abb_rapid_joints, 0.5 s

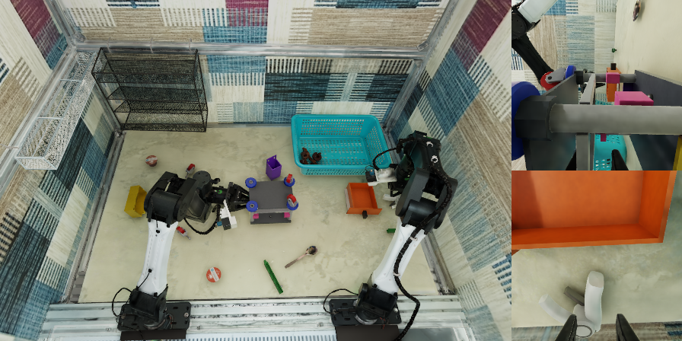R joints -24 126 105 -69 0 -108, 385 -478 56, -3 0 -100, 99 -11 -3, 31. L joints -19 136 57 80 82 90, 341 15 74, -18 -98 0, 0 0 -100, 21. Camera -168 33 982, 57 -3 -82, -2 -100 1
T_ROB_R: MoveAbsJ [-24.2,126.0,105.1,-69.5,0.4,-108.0], vmax, fine, tool0;
T_ROB_R: g_MoveTo 31.1;
T_ROB_L: MoveAbsJ [-18.7,136.3,57.4,79.5,82.1,90.1], vmax, fine, tool0;
T_ROB_L: g_MoveTo 20.7;

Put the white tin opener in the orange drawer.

T_ROB_R: g_MoveTo 30.2;
T_ROB_L: MoveAbsJ [-18.5,135.9,57.5,81.4,82.2,88.5], vmax, fine, tool0;
T_ROB_L: g_MoveTo 20.2;
